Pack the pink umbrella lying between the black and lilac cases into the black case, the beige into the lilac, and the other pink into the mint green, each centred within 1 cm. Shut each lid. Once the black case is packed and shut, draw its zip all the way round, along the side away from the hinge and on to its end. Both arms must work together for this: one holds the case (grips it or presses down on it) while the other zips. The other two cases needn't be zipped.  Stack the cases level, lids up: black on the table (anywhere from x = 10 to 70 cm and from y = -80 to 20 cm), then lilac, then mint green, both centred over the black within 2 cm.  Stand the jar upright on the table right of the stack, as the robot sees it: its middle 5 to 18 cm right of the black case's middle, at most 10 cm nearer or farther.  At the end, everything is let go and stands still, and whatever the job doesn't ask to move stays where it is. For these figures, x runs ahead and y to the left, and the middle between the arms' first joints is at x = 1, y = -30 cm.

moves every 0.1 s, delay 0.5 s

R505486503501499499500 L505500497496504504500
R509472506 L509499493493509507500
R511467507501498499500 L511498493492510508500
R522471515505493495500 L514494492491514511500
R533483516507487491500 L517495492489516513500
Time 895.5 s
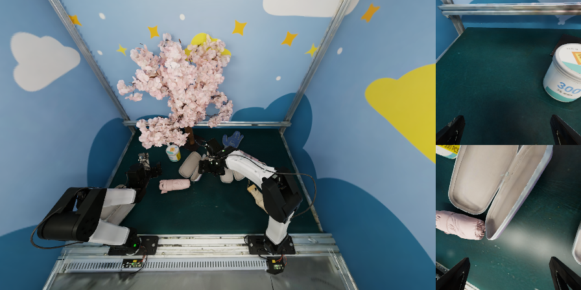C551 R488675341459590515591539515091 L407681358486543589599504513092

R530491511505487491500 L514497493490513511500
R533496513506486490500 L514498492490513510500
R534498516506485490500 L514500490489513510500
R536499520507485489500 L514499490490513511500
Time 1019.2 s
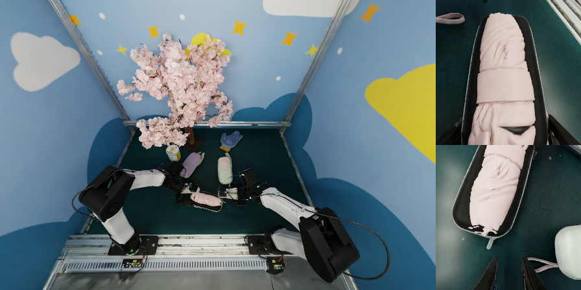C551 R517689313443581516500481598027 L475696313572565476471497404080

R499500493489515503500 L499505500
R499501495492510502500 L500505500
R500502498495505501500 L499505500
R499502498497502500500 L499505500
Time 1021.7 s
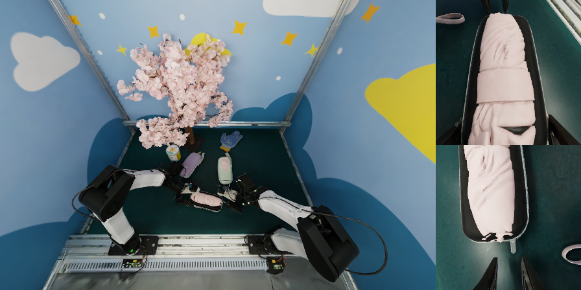C551 R516695306446584507534513593027 L475696313572565476471497404080

R494502505498501500500 L499505500
R493502505498501500500 L500505500
R494499505 L499505500
R495497505 L499505500
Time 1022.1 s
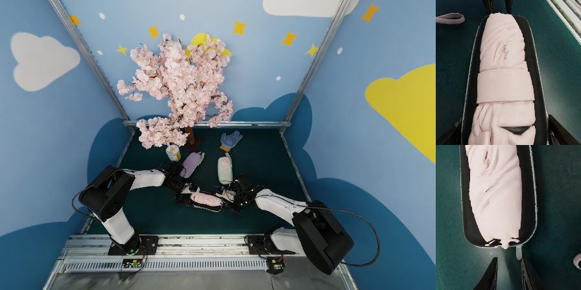C551 R514696305448585504533516593027 L475696313572565476471497404080

R496496506 L499505500
R496496505 L499505500
R496496505 L499505500
R496496505 L499505500
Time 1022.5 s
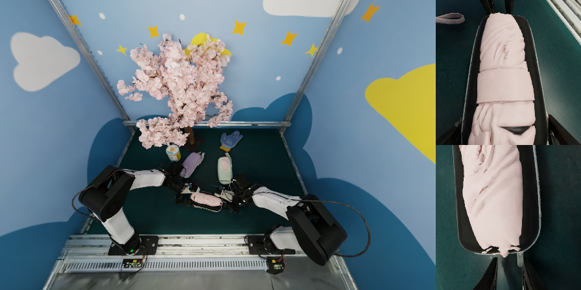C551 R513698304449586500533520592027 L475696313572565476471497404080

R497497505 L499505500
R498498504 L500505500
R499499502 L499505500
L499505500
L499505500
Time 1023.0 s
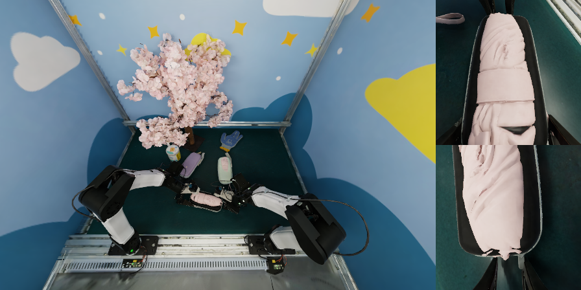C551 R513698304449586500534520592027 L475696313572565476471497404080

R500500500500500500495 L499505500
R500500500500500500495 L499505500
R500500500500500500495 L500505500
R500500500500500500495 L500505500
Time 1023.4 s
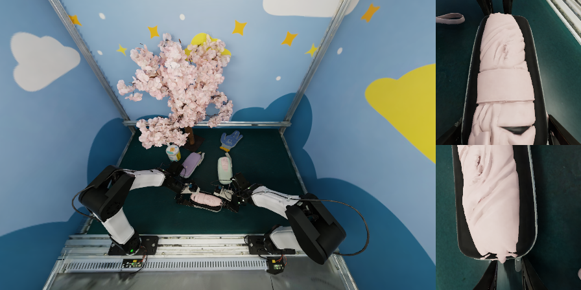C551 R512698305448586501534519592027 L475696313572565476471497404080

R500500500500500500495 L499505500
R500500500500500500495 L499505500
R500500500500500500495 L499505500
R500500500500500500495 L499505500
R500500500500500500495 L499505500
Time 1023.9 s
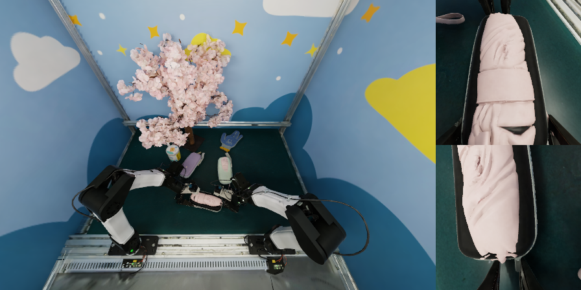C551 R512698306448586501534519592021 L475696313572565476471497404080

R500500500500500500495 L499505500
R500500500500500500495 L499505500
R500500500500500500495 L500505500
R500500500500500500495 L499505500
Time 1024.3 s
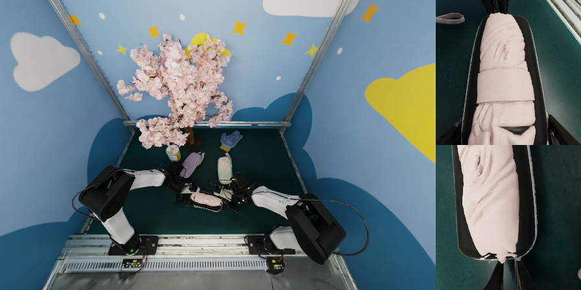C551 R512698306448586501534519592013 L475696313572565476471497404080

R500500500500500500509 L499505500
L499505500
L499505500
L499505500
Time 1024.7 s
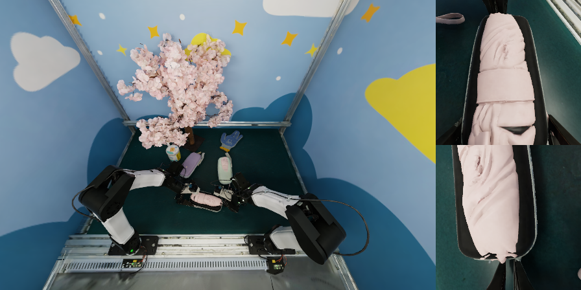C551 R512698306448586501534519592010 L475696313572565476471497404080

L499505500
L499505500
L499505500
L499505500
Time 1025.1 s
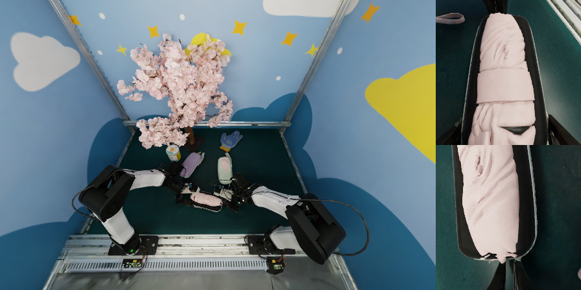C551 R512698306448586501534519592010 L475696313572565476471497404080

R500500502500497501500 L499505500
R501500504501495502500 L499505500
R500500505503492502500 L499505500
R500500505505491502500 L499505500
R500500505507489502500 L499505500
R499500505508488501500 L499505500
R499500505509487501500 L499505500
R499500505509486501500 L499505500
R499500505511483500500 L499505500
R499500506513481500500 L499505500
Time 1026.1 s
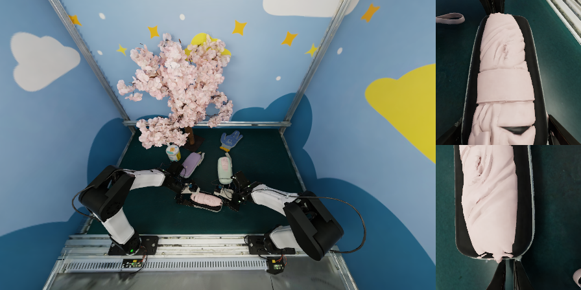C551 R512698307447585500529518594010 L475696313572565476471497404080

R499500507515478500500 L499505500
R498500508517476500500 L499505500
R498500508517475500500 L499505500
R497500509518474500500 L499505500
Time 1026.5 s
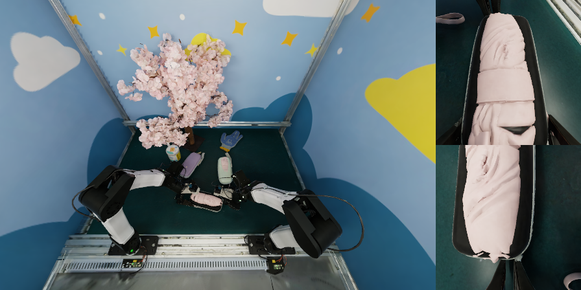C551 R512698308447585500520512597010 L475696313572565476471497404080

R496500509518474500500 L499505500
R496500508518473500500 L499505500
R496501507517474500500 L499505500
R496501508517474500500 L499505500
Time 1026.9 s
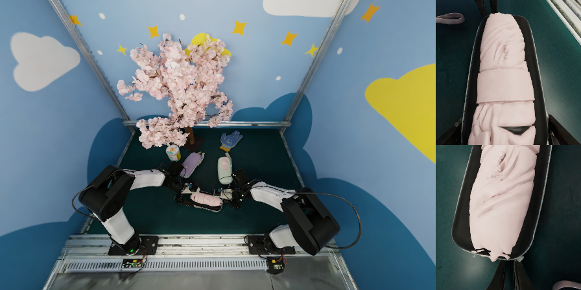C551 R512698310447585500502501600010 L475696313572565476471497404080

R495501508517474500500 L499505500
R495501507517474500500 L499505500
R495501505516474500500 L499505500
R495501504516473500500 L499505500
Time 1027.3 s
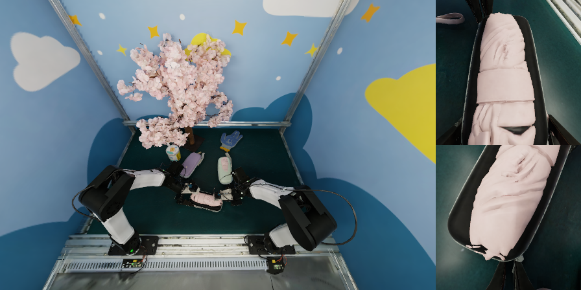C551 R512697312447585501480486597010 L475696313572565476471497404080

R494502503515473500500 L499505500
R494502503516472499500 L499505500
R492502503515473499500 L499505500
R491503503513473498500 L499505500
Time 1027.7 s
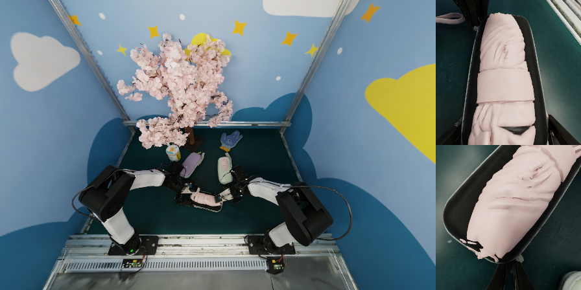C551 R510697315447585502459472587010 L475696313572565476471497404080

R488503502510476498500 L499505500
R486504502507479497500 L499505500
R486504501504485497500 L499505500
R486504501501489497500 L499505500
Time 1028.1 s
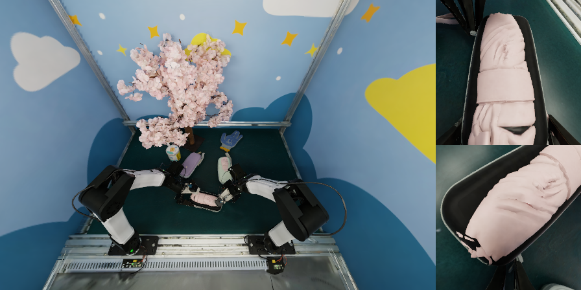C551 R508697317446584501440461570010 L475696313572565476471497404080

R485505501499492497500 L499505500
R485505501498494497500 L499505500
R490505499498496498500 L499505500
R491505499498497498500 L499505500
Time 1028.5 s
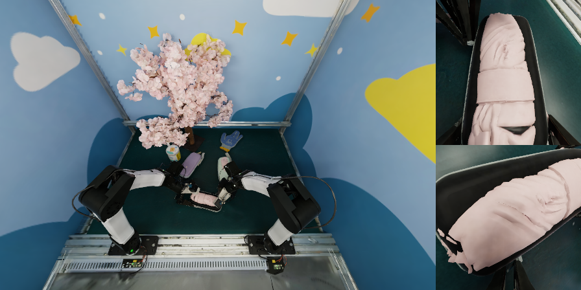C551 R503697320447584498427455551010 L475696313572565476471497404080

R490505499498497498500 L499505500
R489505499498497498500 L499505500
R492505499498497498500 L499505500
R492505498499497499500 L499505500
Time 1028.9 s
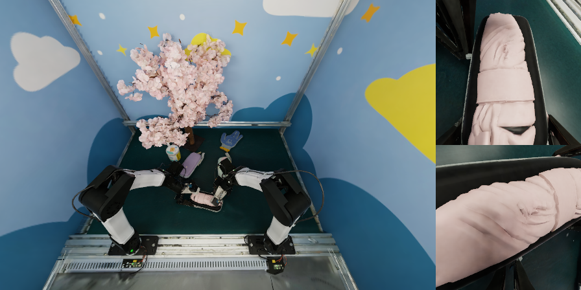C551 R498697321448585494422456544010 L475696313572565476471497404080

R491505498499497499500 L499505500
R490504499499497499500 L499505500
R488504499498497499500 L499505500
R490504498 L499505500
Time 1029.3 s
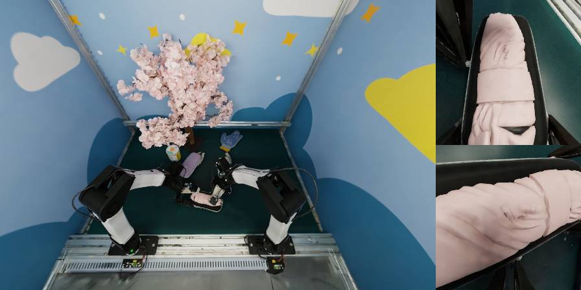C551 R496697322449586492420457543010 L475696313572565476471497404080

R492504498 L499505500
R495505497 L499505500
R496505496 L499505500
R496504496 L499505500
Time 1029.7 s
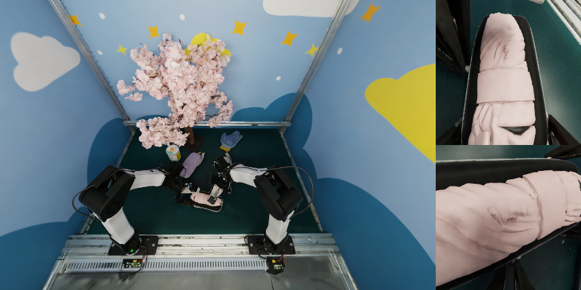C551 R494697323450586490419458542010 L475696313572565476471497404080

R496504496 L499505500
R497504496 L499505500
R499504496 L499505500
R500504496 L499505500
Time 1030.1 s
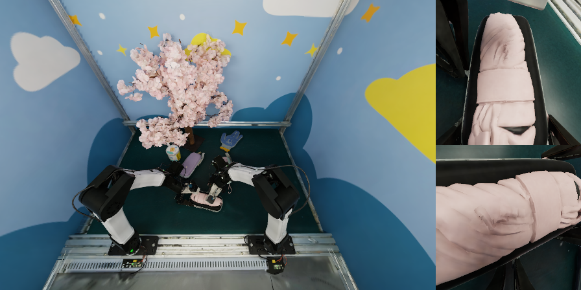C551 R493697323451586489419459541010 L475696313572565476471497404080

R501504495 L499505500
R502504495 L499505500
R502504495 L499505499
R502504495 L499505499
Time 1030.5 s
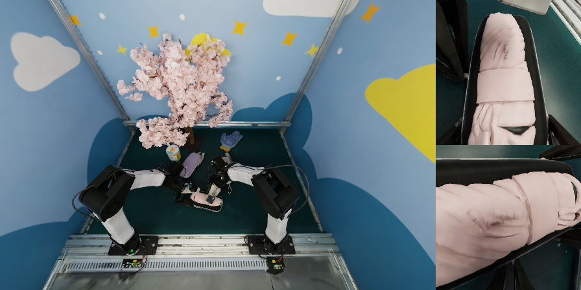C551 R491697324450586490419458540010 L475696313572565476471497404080

R503504495 L499505499
R503504495498500499514 L499505499
R503504495498500499510 L499505499
R503503496 L499505499
R505501495 L499505499
R505500495 L499505499
R505500495 L499505499
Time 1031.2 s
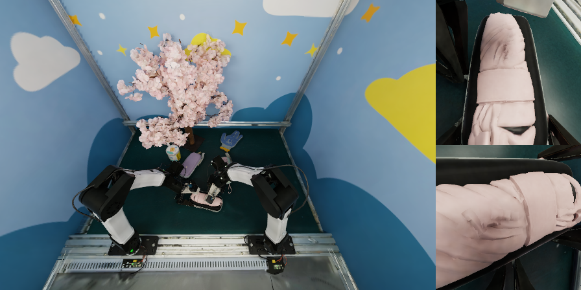C551 R491697324450586490419457540013 L475696313572565476471497404080

R505500495 L499505499
R507485492500503502500 L499505499
R509470490502506505500 L499505499
R509469489498512507509 L499505500
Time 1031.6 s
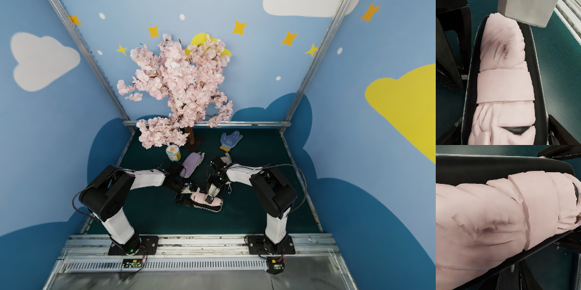C551 R490698324449586490419457539020 L475696313572565476471497404080

R505473492494516508509 L497505502500498503490
R503484493489519508511 L497505502500498503490
R502489492486521508507 L497505502500498503490
R503490489485522509511 L497505502500498503490
R503490485484521509508 L497505502500498503490
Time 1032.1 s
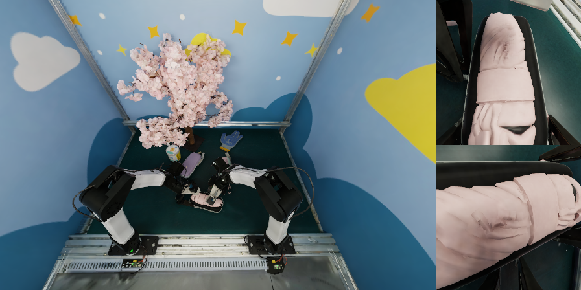C551 R493695322448585493421455542022 L475696312572565475470497405080

R504490482482521509511 L497505503500498503490
R504491480480520510508 L497505503500497503490
R504493478480520510511 L497505503500497503490
R505495476479520509507 L497505504500497503490
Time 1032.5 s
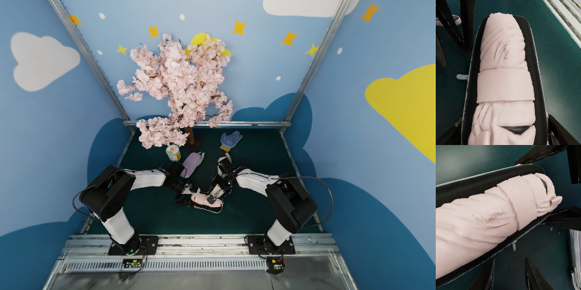C551 R496691321442582499434454559036 L475696312572565475469497405080

R506496475479520509511 L497505504500497503490
R507498476478520508508 L497505504500497503490
R508501476477520508511 L496505504500497503490
R509499484480521506507 L496505505500497503490
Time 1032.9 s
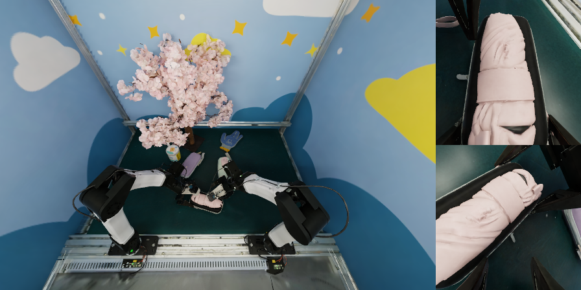C551 R498688320436577506454456577050 L476696312572565474468498405080

R509496491484523506511 L496505505500497503490
R509494495487523506508 L497505504500497503490
R507491499490523506511 L497505504500497503490
R503488506494521507507 L497505504500497503490
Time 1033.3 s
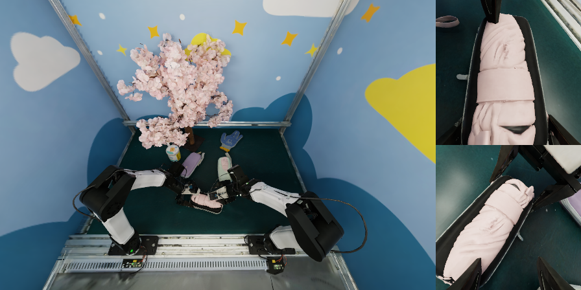C551 R500686313430571507474467591064 L476696312572565474468497405080

R500484511497519507500 L496505505500497503490
R499484513499518507507 L496505505500497503490
R500484513500517507507 L497505504500497503490
R500484512500517507500 L497505504500497503490
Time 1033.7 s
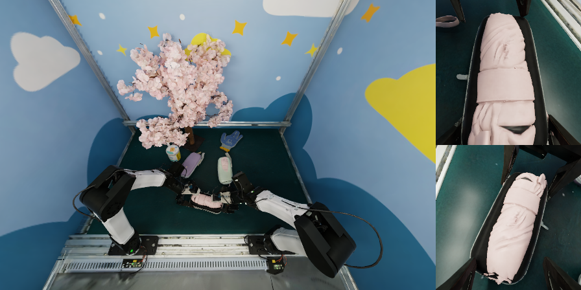C551 R505688305429571504494488599078 L476696312572565474468497405080

R498485513502513506500 L497505504500497503490
R496485515505509505500 L497505505500497503490
R495486517507506504500 L496505505500497503490
R494486517508504503500 L496505505500497503490
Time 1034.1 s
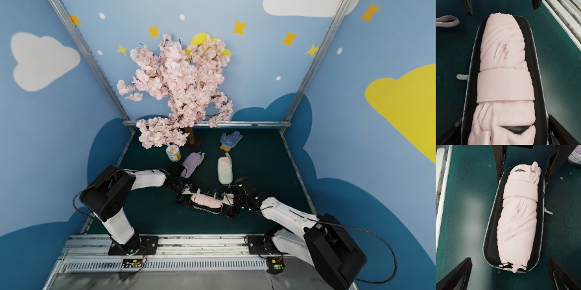C551 R507688302429569509512500599088 L476696312572565474468497405080

R494485517509503503500 L497505504500497503490
R494485517510502503500 L497505504500497503490
R494485516509501504500 L497505504500497503490
R494487513508501503500 L496505505500497503490
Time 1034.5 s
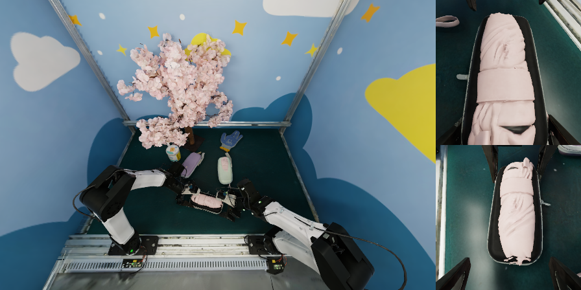C551 R508688301428569512523507597089 L476696312572565474469497405080

R495490510505500502500 L496505505500497503490
R497493507504500502500 L496505504500497503490
R498495504 L497505504500497503490
L497505504500497503490
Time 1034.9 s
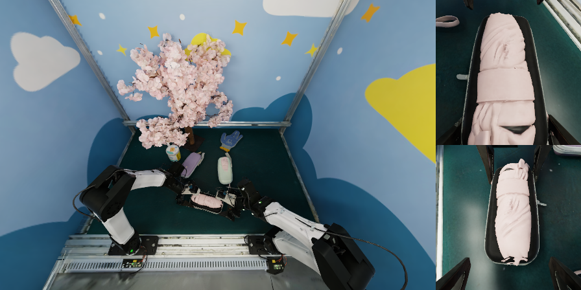C551 R508687302428568515525505597089 L476696312572565474469497405080

L497505504500497503490
R500501498 L496505505500497503490
R500501498 L496505505500497503490
R500501498 L496505504500497503490
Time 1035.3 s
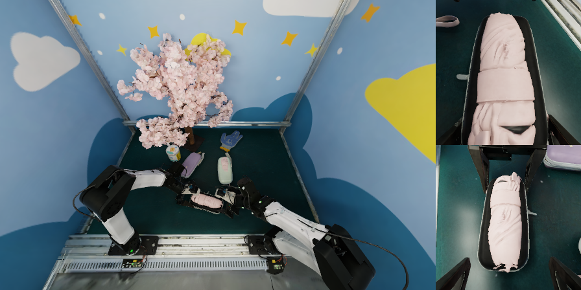C551 R507684305427565519526500597089 L476696312572565474469497405080

L497505504500497503490
L497505504500497503490
L497505504500497503490
L496505504500497503490
L496505505500497503490
L497505504500497503490
R500511496499501500500 L497505504500497503490
R499520494499502500500 L497505504500497503490
R500521494 L496505505500497503490
R498521497499504499500 L496505504500497503490
R496516502501505500500 L496505504500497503490
R496515503501505500500 L497505504500497503490
R497514505500505500500 L497505504500497503490
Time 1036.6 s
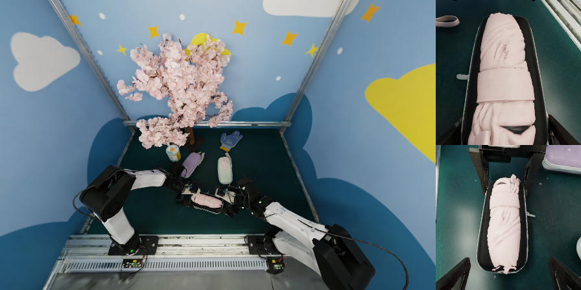C551 R506685305426565519525499597089 L476696312572565474469497405080

R496511506501504500500 L496505504500497503490
R496510506501503500500 L496505504500497503490
R496510504 L496505504500497503490
R496510504500503499500 L497505504500497503490
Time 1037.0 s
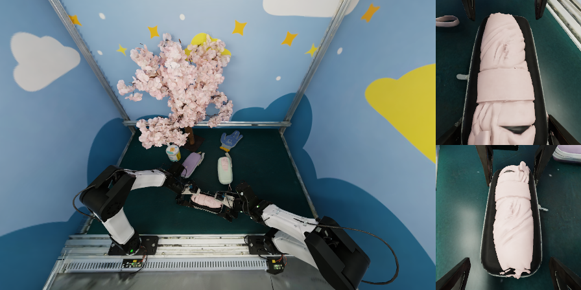C551 R506691302427565518525501597089 L476696312572565474469497405080

R496510503500503499500 L497505504500497503490
R498509503500503499500 L496505505500497503490
R500507503500503500500 L496505504500497503490
R501505503500503500500 L497505504500497503490
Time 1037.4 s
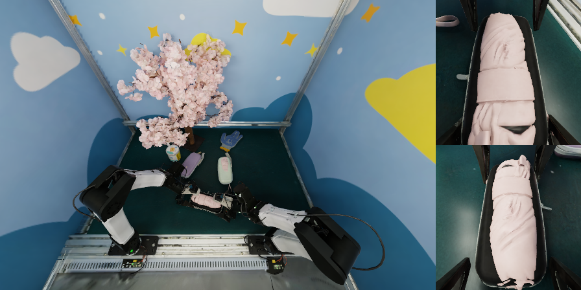C551 R504694303427565520526500597089 L476696312572565474469497405080

R502505501499503499500 L497505504500497503490
R503505500499503499500 L496505504500497503490
R503506500498503498460 L496505504500497503490
R503506500498502498460 L496505504500497503490
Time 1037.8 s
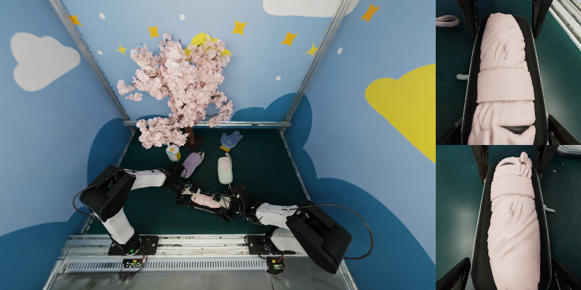C551 R502696304427565520526500597089 L476696312572565474469497405080

R502505500499501499460 L496505504500497503490
R502505500499502498460 L497505504501497503490
R502505500499502498460 L496505504500497503490
R502504501 L496505504500497503490
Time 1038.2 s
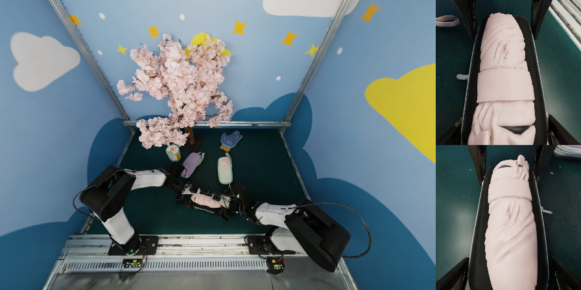C551 R502696304426564521527499596085 L476696312572565474469497405080

R502504500 L496505504501497503490
R502504500 L497505504500497503490
R502504500 L496505504500497503490
R502504500 L496505504501497503490
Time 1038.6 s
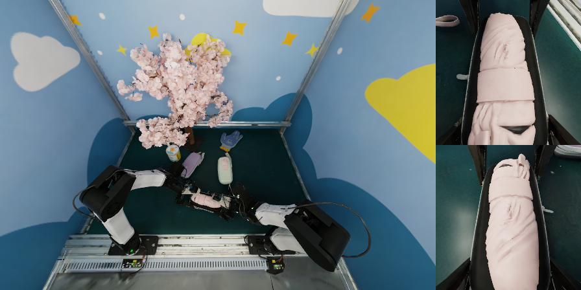C551 R502696304426564521527500596081 L476696312572565474469497405080

R502504500 L496505504500497503490
R502504500 L496505504501497503490
R502504500 L496505504500497503490
R502504500 L498501502500499501490
R502504500 L500498500500500500490
R502504500 L500498500
R502504500 L500498501
R502504500 L500498502500500500514
R502504500 L501498501500500500512
R502504500 L501498501500500500511
R502504500 L503493501499500497500
R502504500 L504490500499500496500
R502504499 L504490500499500496500
R503504499 L504490500499500496500
R503504499 L504491500499500496500
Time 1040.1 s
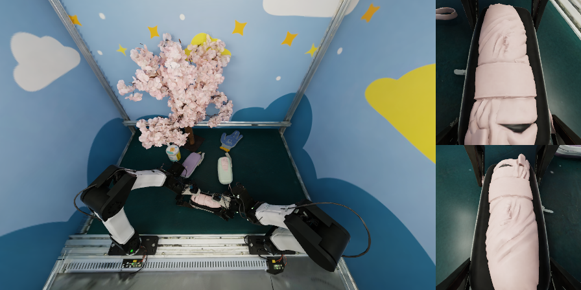C551 R502696304426564521528500596081 L475698312570567475469497405089

R503504499 L498484503499499497500
R503504499 L492478505
R503504499 L490470505
R503504499 L488465504
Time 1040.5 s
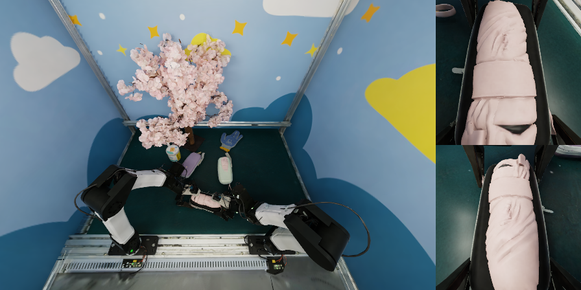C551 R502696304426564522528500596081 L475698312569567475469497405089

R503504501499496499490 L493466503501501500500
R503504503499491498490 L498468502501503501500
R502504504499487498490 L500480502506508503491
R503504504499485498490 L501490500511512504491
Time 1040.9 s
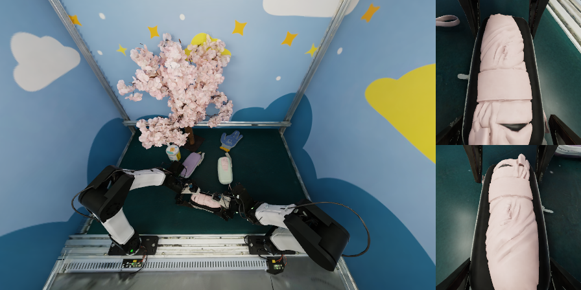C551 R502696304426564522528500596081 L475694313571566474469497405089

R504504502499484498490 L500499499515515506485
R504504500499483498490 L501503500518516507490
R504504498499483498490 L502505504520517508486
R504504497499482498490 L502506507521517508490
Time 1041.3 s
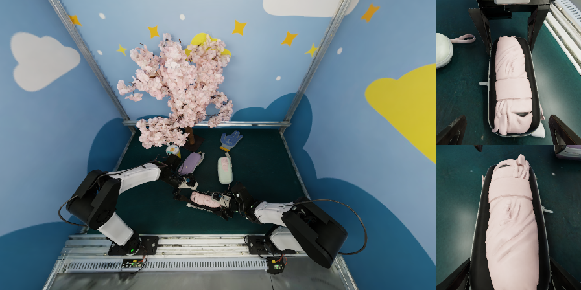C551 R501696305425564518524501597081 L474683316572565476467501405088

R505505496499482497490 L503507509521517508485
R505505494498482498490 L503510509521517508489
R506505492497482498490 L503512510521517509486
R506505492497482498490 L503514510520517509490
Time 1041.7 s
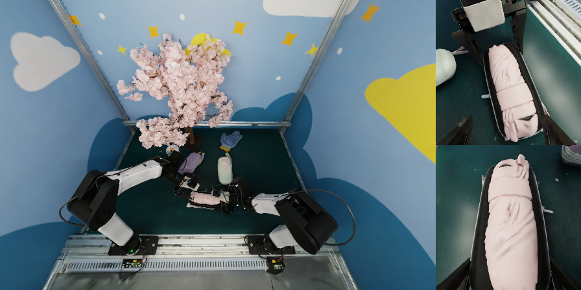C551 R501696309423564509512500599081 L476680316567570475455512412072

R507505492497482498490 L504514511520517509485
R508505494498482498490 L504514512521517509489
R508508494498487498490 L503514512521516509486
R509511493499492498490 L503515513522516509490
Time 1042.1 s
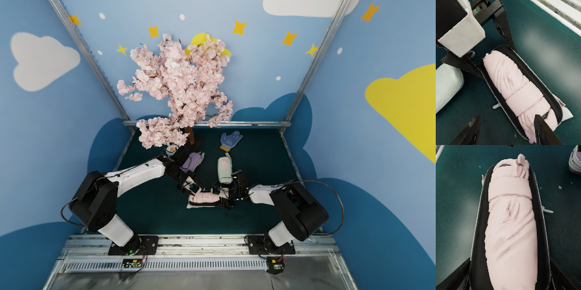C551 R501696312423564500498498600081 L479679318561576479440528425055

R509511493499496498490 L502518513517512508493
R508510495499497497490 L501519512512508506500
R508510495499498496490 L499519512508504505500
R508510495499499496490 L499518510506502504500
